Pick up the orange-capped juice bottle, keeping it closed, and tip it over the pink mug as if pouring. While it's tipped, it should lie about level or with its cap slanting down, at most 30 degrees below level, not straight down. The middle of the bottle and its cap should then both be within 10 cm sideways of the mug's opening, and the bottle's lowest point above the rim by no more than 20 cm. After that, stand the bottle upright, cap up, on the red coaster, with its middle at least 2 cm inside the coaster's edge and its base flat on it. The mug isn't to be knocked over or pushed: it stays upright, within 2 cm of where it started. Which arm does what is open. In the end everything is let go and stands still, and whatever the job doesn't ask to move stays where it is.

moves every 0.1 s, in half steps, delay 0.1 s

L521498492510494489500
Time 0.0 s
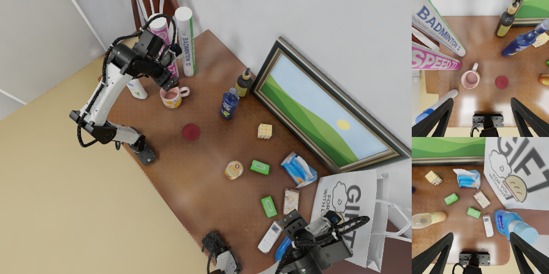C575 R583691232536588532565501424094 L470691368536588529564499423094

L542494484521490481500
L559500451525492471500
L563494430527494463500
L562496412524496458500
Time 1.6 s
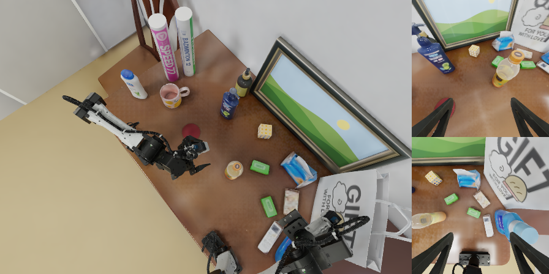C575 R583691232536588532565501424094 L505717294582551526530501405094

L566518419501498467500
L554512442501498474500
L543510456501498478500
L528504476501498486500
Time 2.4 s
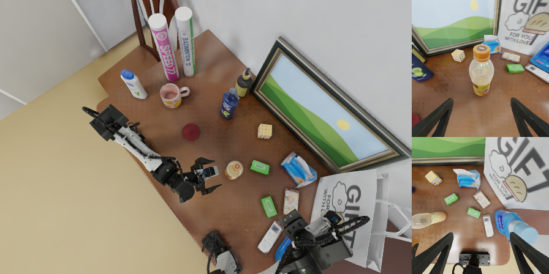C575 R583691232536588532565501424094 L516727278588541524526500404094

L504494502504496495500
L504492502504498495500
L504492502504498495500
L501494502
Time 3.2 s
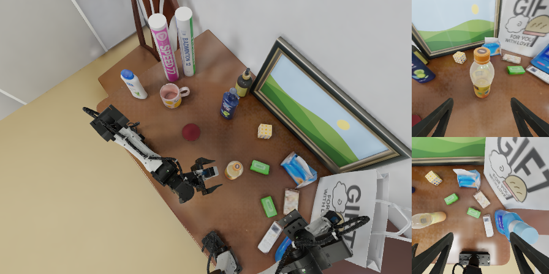C575 R583691232536588532565501424094 L517726278589538526527501404094

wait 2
L527500495496504498500
L554500489492510495500
L577506496492510495500
L592504506492508495500
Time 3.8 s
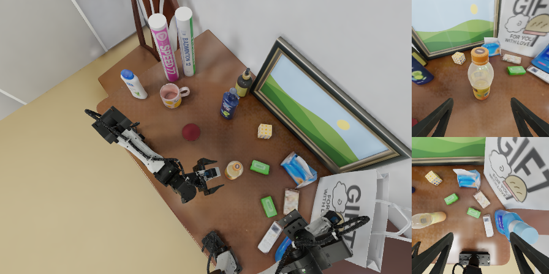C575 R583691232536588532565501424094 L520728278589538526527502404094

L596498508492506495500
L596494508491506493500
L578492505492506495500
L563494504493504497500
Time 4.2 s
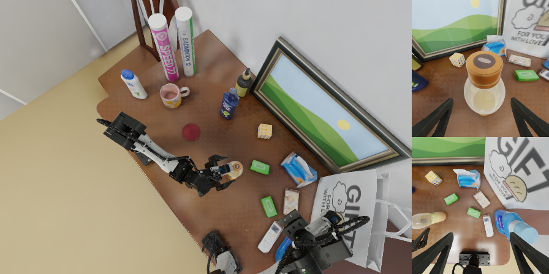C575 R583691232536588532565501424094 L532733283588539528529504404094

L545490497493504497500
L535486493493504497500
L526484494492506495500
L524484493492506495500
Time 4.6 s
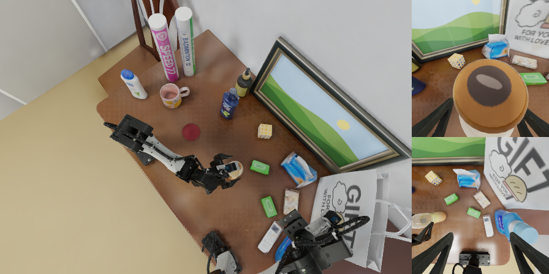C575 R583691232536588532565501424094 L537735285587540529530505405094

L521482492492504495487
L518484491493504497487
L518484491493504497493
L518484491493504497500
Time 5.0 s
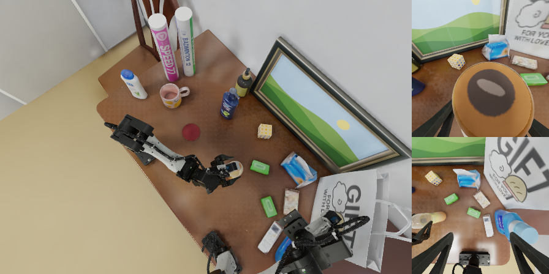C575 R583691232536588532565501424094 L537735285587540529529505405082

L515486494493504497500
L509494495
L502498496497502499473
L502498496499502498473
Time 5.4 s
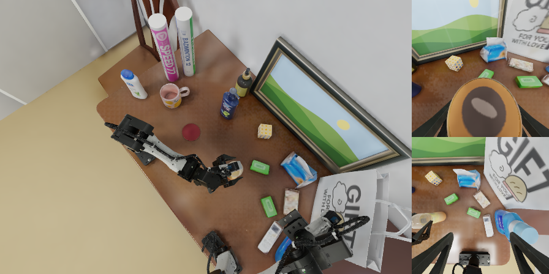C575 R583691232536588532565501424094 L539733284588539527528502404076

L502498499499500498486
L502498499499500498489
L502498499499500498489
L502498499499500498489
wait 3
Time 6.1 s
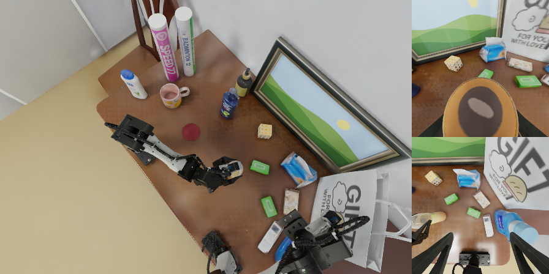C575 R583691232536588532565501424094 L539733284588539526527502404066

hold
L491492505503500505490
L485484509505502513490
L470462536505498513490
L457440561504494511490
L431428599503486505490
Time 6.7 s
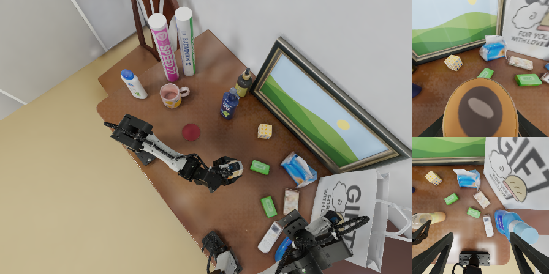C575 R583691232536588532565501424094 L539733285587543526527504404066

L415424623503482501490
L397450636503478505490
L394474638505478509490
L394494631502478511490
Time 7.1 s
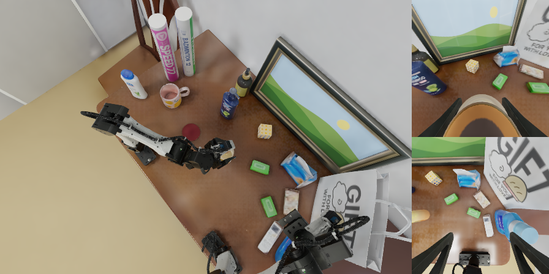C575 R583691232536588532565501424094 L529719304585540534537500407061

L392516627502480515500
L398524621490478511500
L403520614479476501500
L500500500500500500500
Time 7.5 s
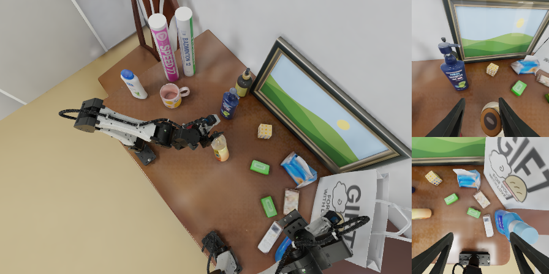C575 R583691232536588532565501424094 L516713326581538545551494414055

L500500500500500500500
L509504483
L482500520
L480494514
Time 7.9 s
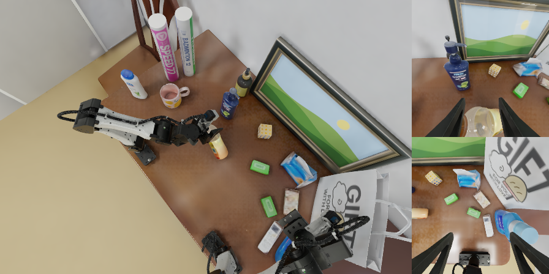C575 R583691232536588532565501424094 L517714328580538545552492415055

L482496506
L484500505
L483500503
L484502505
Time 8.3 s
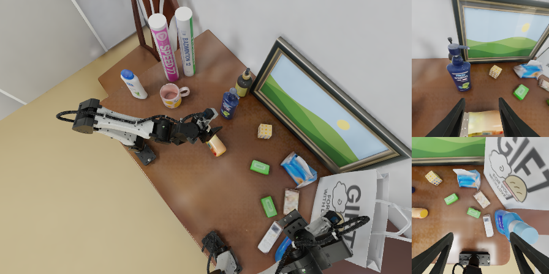C575 R583691232536588532565501424094 L516712328581537546552491415055

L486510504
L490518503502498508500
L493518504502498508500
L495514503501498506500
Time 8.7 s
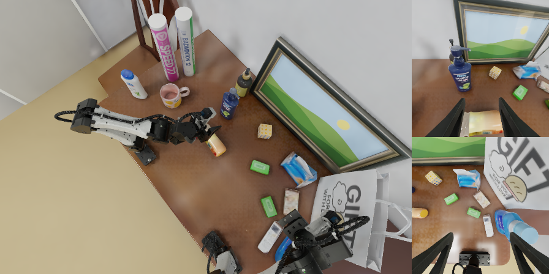C575 R583691232536588532565501424094 L515712328581536546552491415055

L497510502
L497508502
L498504501
hold
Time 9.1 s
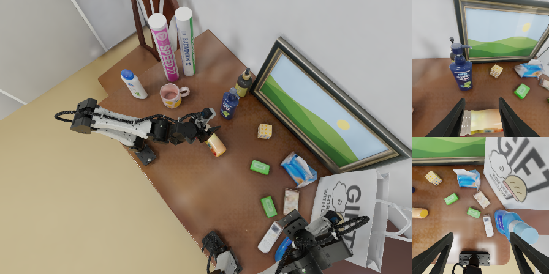C575 R583691232536588532565501424094 L515713329580538546553492415055

hold
hold
hold
L489526502478490506531
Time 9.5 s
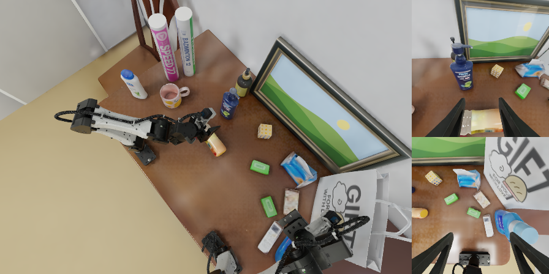C575 R583691232536588532565501424094 L514713329580538547553493416055

L478550506459480513531
L471560510442470516516
L473552509432464515500
L476538507428458512500
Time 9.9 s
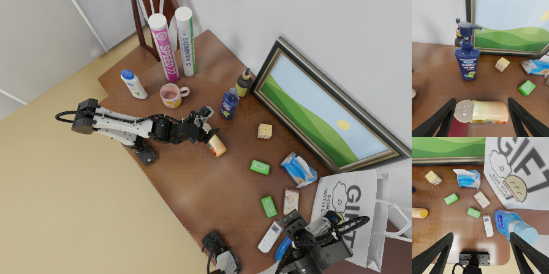C575 R583691232536588532565501424094 L510721331571551548563485424085

L474534504424454513500
L470536501423452516500
L466540502421450517500
L466538497422450518500
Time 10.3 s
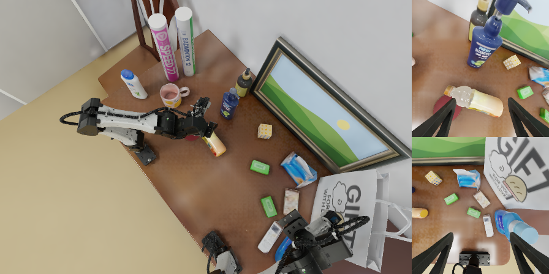C575 R583691232536588532565501424094 L507726334556570544580469449085

L467536492422450518500
L470532488422450518500
L470528485421450517500
L472526484421450517500
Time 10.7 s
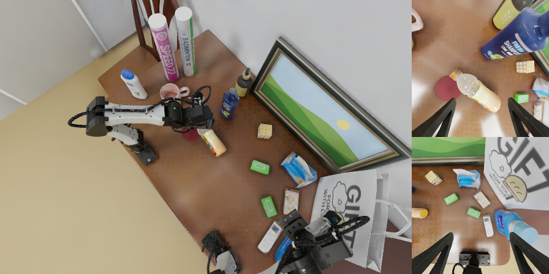C575 R583691232536588532565501424094 L502732337539587530592464484085

L475524482421450517500
L478522478421450517500
L481520476421450517500
L483520480423452516500
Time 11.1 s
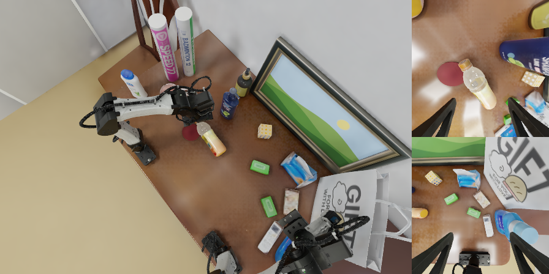C575 R583691232536588532565501424094 L499736340527596509594472521085

L487520482425452515500
L496520489436458510500
L504518491445464505500
L507516491460474503500
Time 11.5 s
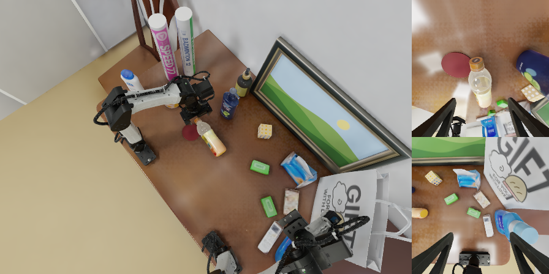C575 R583691232536588532565501424094 L497742342521597486587488549085

L506516494472482503500
L503512489479488503500
L500510484481492504500
L500504484483494503500
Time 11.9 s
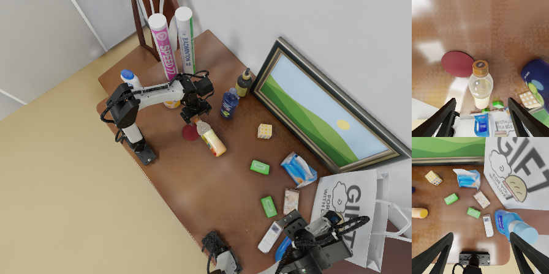C575 R583691232536588532565501424094 L496746342520596479582496557085

L500504484485496502500
L501502486485496502500
L501502486487496501500
L501502486487496501500
L501502486487496501500
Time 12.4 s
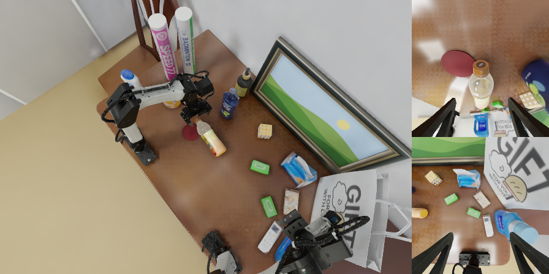C575 R583691232536588532565501424094 L496746342520595478582496557085

L500502488488496503500
L497500490492498502500
L496498493
L497494495
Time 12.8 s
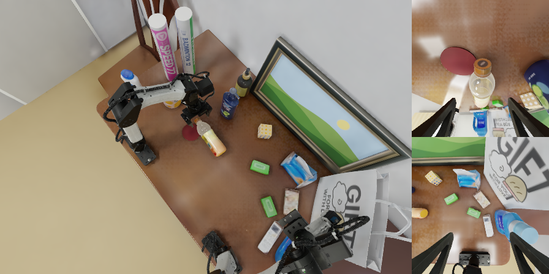C575 R583691232536588532565501424094 L497747341520594474581499558085

L496494498
L497496499
L500496500
L501496502
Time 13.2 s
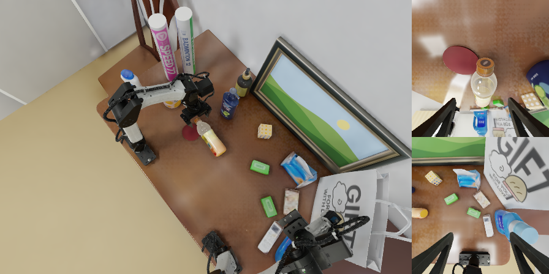C575 R583691232536588532565501424094 L496747340519594472581501559085

L501496502
L502496503
L504496502
L502496503
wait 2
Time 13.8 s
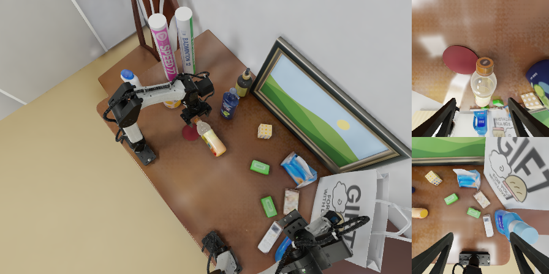C575 R583691232536588532565501424094 L496746340519594473581501559085

hold
L521516499502500496500
L541532499505500492500
L548552490504500491500
L548570483503502493500
L533578478
L523578477
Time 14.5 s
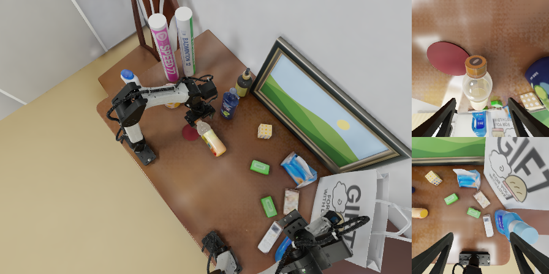C575 R583691232536588532565501424094 L502751339522594474581498558085

L515568482498500501500
L511558484
L503548486499500503500
L494542482499500505500
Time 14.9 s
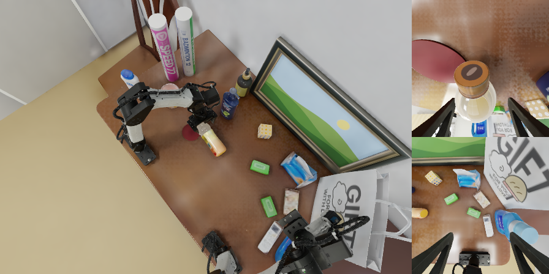C575 R583691232536588532565501424094 L503758337521594473582498558085

L495534487499500505494
L494532490499500505494
L493530492
L493528492
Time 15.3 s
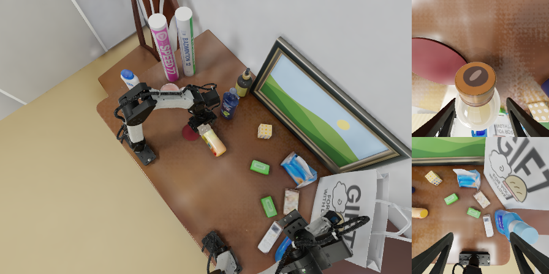C575 R583691232536588532565501424094 L503760336520594473581500558080

L495526491
L495526491
L494524494499500503475
L496514498500500500475
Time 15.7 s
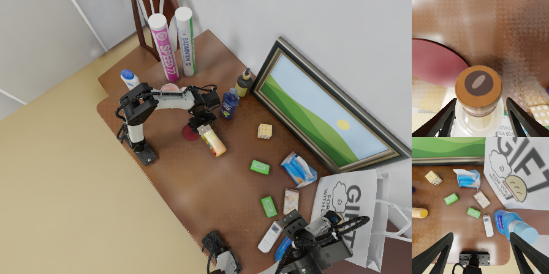C575 R583691232536588532565501424094 L503762335519594472582501558074

L500506500502500499487
L500504500502500499489
L500504500500500500489
L497504499500500500489
L498504501
L498504501
L498504501
L498504501
L500504500
L500504500
hold
L498504501
L486490497499500505490
L474476492496502509490
L479450503501502502490
L484426516505502492490
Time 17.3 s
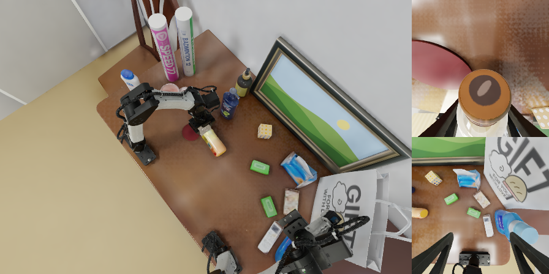C575 R583691232536588532565501424094 L502763334518594472582502558066

L488378538516500467490
L499332561526498438490
L484324582535494418490
L463342583538494415490
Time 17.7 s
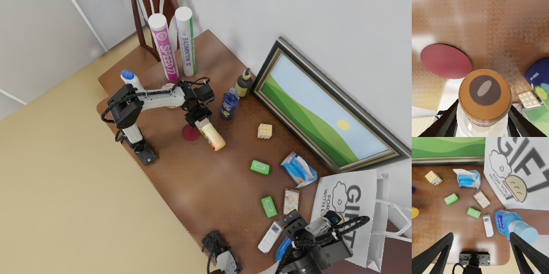C575 R583691232536588532565501424094 L500748341532593480578485560066

L450378584539494416490
L454392588544496413490
L453402593548496413490
L452400596554494414490
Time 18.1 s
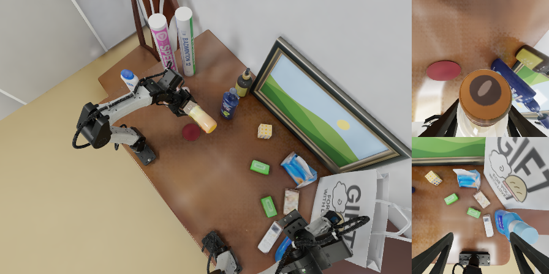C575 R583691232536588532565501424094 L486736355562578501559452565066

L457402591553496424490
L463400583553500433490
L474404566549504445490
L480410552543506456490
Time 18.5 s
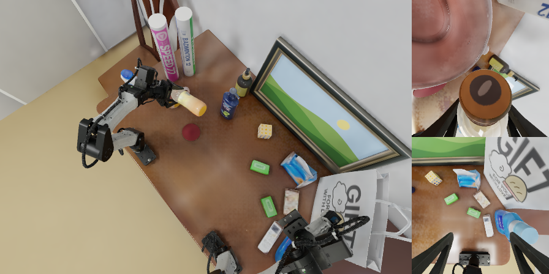C575 R583691232536588532565501424094 L474732370579557522532431565066

L489422532537508469490
L494436522531508477490
L503446510526508485490
L508452505522510487490
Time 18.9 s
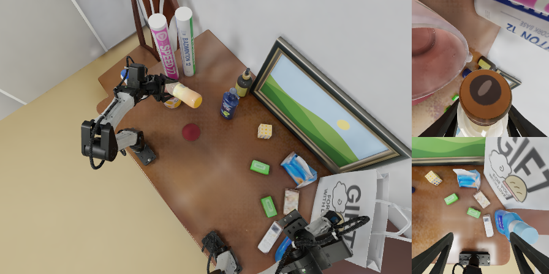C575 R583691232536588532565501424094 L470728375583547529522423560066

L509452504521510488490
L509452504523510488490
L508452505523510488490
L508452505522510489490
L508456505520508490490
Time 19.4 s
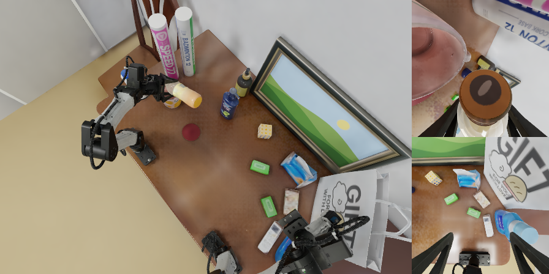C575 R583691232536588532565501424094 L470727375585545529522422559066

L507462503516506493490
L505470504513504495490
L500480504508502498490
L499488505
